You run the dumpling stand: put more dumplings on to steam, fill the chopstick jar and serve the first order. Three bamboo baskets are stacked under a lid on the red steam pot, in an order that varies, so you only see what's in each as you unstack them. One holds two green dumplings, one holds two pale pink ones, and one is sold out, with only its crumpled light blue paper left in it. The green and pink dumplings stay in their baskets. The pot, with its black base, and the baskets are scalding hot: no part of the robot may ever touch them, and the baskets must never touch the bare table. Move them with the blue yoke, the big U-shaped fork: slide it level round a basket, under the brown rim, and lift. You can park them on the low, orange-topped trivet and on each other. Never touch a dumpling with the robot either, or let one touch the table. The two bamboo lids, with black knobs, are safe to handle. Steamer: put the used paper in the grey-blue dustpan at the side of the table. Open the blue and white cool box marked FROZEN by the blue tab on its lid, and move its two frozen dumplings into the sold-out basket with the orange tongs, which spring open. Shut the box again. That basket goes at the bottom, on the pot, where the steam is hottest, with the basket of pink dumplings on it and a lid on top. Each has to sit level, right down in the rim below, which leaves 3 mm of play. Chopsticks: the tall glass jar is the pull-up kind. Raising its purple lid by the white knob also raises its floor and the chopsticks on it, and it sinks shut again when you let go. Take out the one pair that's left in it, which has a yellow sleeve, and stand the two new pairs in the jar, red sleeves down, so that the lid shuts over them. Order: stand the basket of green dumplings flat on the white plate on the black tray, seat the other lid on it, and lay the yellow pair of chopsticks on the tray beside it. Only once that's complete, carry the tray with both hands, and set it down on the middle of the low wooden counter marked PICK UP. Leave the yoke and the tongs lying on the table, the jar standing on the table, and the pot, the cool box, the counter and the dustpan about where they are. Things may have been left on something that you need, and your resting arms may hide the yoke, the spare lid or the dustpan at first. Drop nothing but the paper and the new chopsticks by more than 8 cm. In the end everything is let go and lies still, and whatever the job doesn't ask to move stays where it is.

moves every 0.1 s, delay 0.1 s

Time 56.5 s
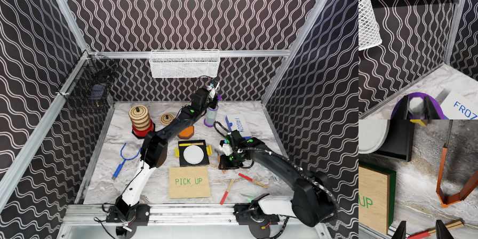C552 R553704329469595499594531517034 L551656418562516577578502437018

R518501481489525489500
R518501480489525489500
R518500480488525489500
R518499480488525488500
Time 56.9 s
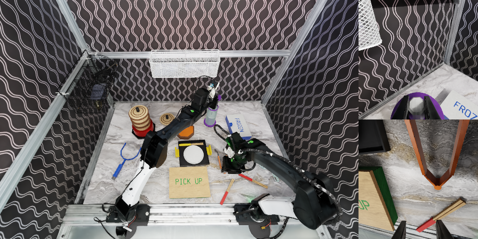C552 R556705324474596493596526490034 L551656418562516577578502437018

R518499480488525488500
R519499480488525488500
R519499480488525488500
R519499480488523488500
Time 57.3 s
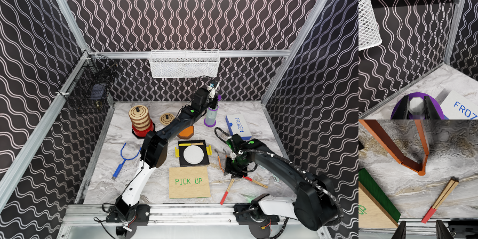C552 R558705319478597487592517465034 L551656418562516577578502437018

R518499482489521489500
R517499486492516490500
R514502489495511492500
R512505491497507493500
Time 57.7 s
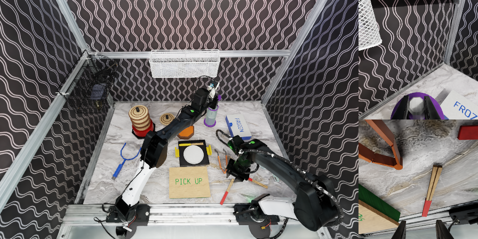C552 R561705315480596481585507448034 L551656418562516577578502437018

R511507493498505494500
R510507496499504494500
R508506498500503495500
R507504500501502495500
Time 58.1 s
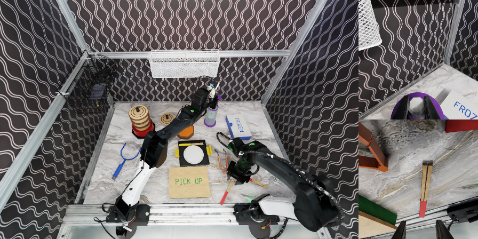C552 R562707313481596478582503443034 L551656418562516577578502437018

R507502500501501496500
R507501501501500496500
R507501500501500496500
R507500500500500496500
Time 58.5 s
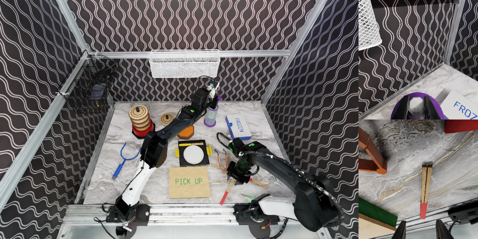C552 R562708313481596479582503442034 L551656418562516577578502437018

R507500499500500495500
R507500499500500496500
R506500499500500496500
R504500498
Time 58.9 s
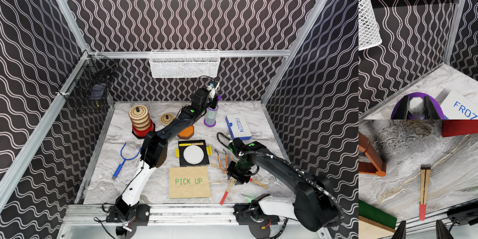C552 R563708313483596479582502442034 L551656418562516577578502437018

R503499498
R501499499
hold
hold
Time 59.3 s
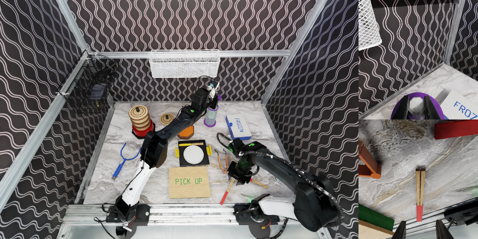C552 R564708313485597479581500442034 L551656418562516577578502437018

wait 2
R499509500
R498518499
R498519499
R498520501
R496519504
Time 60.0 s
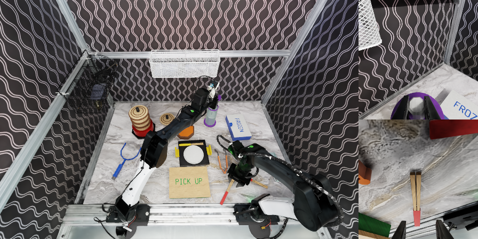C552 R565712312485596478581499441034 L551656418562516577578502437018

R496519503
R497518502
R497514503
R497512503
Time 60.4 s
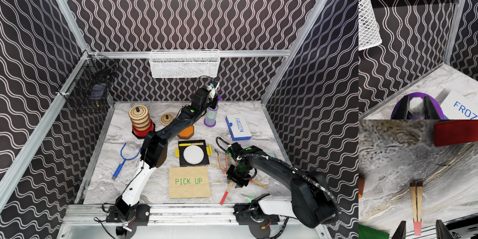C552 R565716312485597478581499441034 L551656418562516577578502437018

R497512503
R498513502
R498514501
R498511501
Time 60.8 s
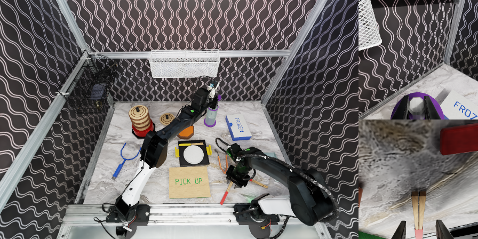C552 R564719312485597479581500441034 L551656418562516577578502437018

R498508501
R498505501
R498504500
R499504499
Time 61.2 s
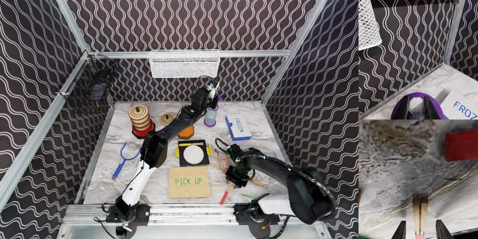C552 R564720312485597479581500441034 L551656418562516577578502437018

R499504499
R499504499500499501472
R498502500500499501472
R498501500500499501487
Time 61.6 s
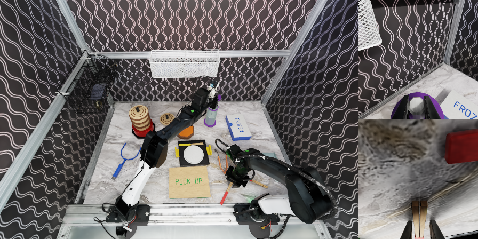C552 R564721312485597479581500441015 L551656418562516577578502437018

hold
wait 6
R500488500
R500475499
R500459506503498501490
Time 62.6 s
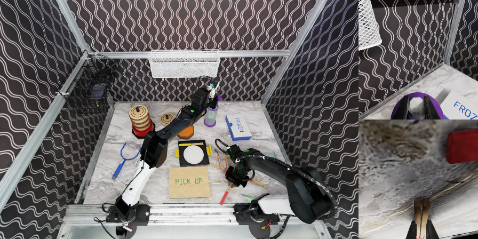C552 R564721312485597479581500441011 L551656418562516577578502437018

R500446514508497503490
R503450525514495504490
R507459529517493504490
R510467534520492504490
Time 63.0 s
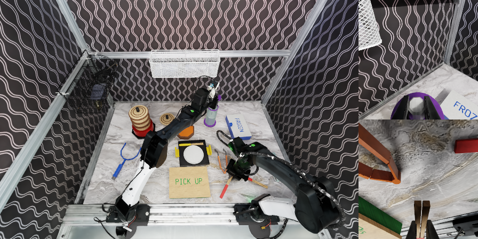C552 R562707319480597489583511445011 L551656418562516577578502437018

R509469540523490504490
R508466546526489505490
R507464552528489505490
R506462555530489506490
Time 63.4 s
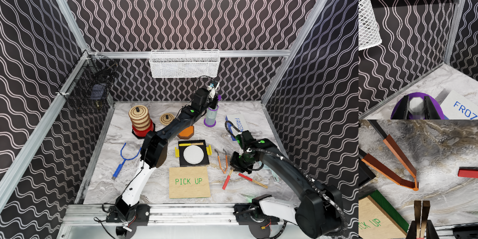C552 R565700328476597505585524453011 L551656418562516577578502437018

R504460556532488506490
R502458556533488507490
R501454557534488508490
R501451559535488508490
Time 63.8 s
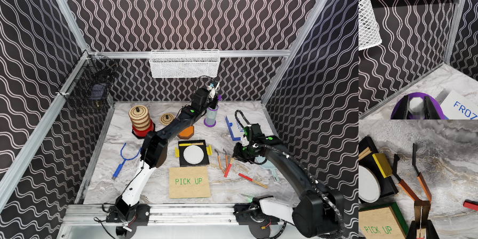C552 R567694342469592524587537468011 L551656418562516577578502437018

R500448560536488508490
R500448560536487508490
R500448560536487508490
R500447560536487508490
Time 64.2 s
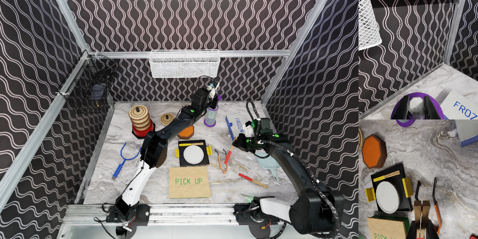C552 R568685356459581543585550486011 L551656418562516577578502437018

R500445560537487508490
R500443559539487508490
R500441558540488507490
R500440557540488507490
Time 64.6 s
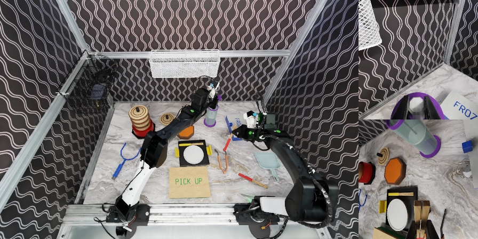C552 R568678371449565556581558507011 L551656418562516577578502437018

R501439556540488507490
R501445543533491505490
R501444541534491504490
R501442541536490505490
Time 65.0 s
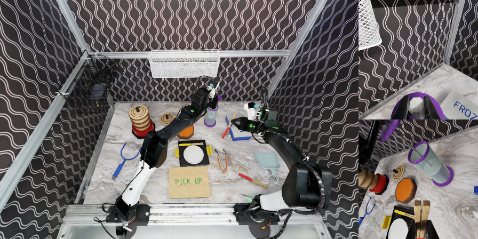C552 R568673384439547564575561526011 L551656418562516577578502437018

R503442548539490506490
R504443549540490506490
R503442546540490506490
R503440540539491506490
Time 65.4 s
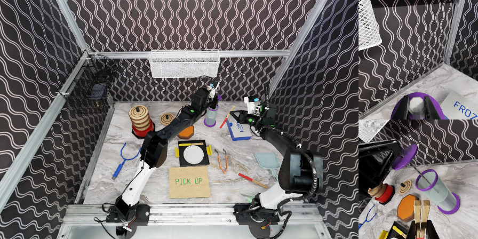C552 R568668397431527567568558546011 L551656418562516577578502437018

R504442530535493504490
R504446523532494503490
R504450518528495503490
R504455516526496502490
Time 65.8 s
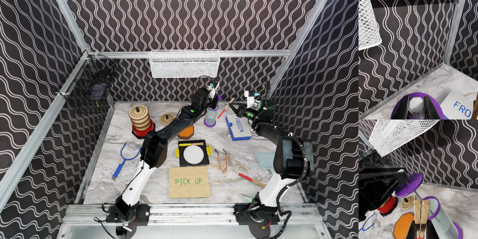C552 R567663407425508566560550562011 L551656418562516577578502437018

R505460513522497502490
R506463510520498501490
R506465508518498501490
R506467508517499501490
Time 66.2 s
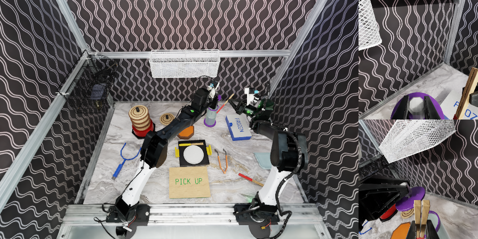C552 R566660412422497563556544571011 L551656418562516577578502437018

R507469509517499501490
R507471509516499501490
R507472506514500501490
R507471504513502500490
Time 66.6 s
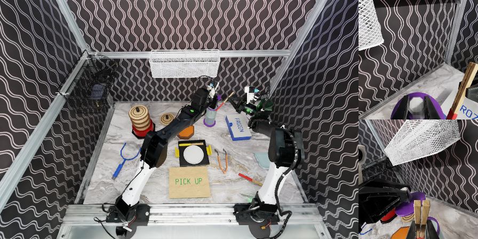C552 R566659414420492559551541575011 L550656419561516577578502438018

R508471503513503500490 L503499498
R508471503512504499490 L503499498
R508472503512504499490 L503499498
R508472503512504499490 L502499498
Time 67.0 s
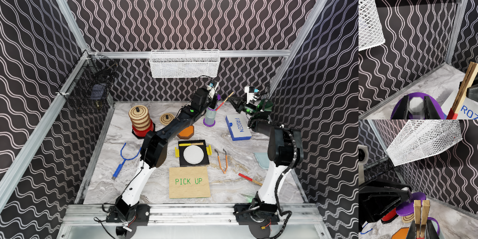C552 R566659414419491558550541576011 L550656419561516578578502438018

R508473503511504499490 L502499498
R506478503509504500490 L503499498
R504492501503502500490 L503499498
R502501500 L502499498
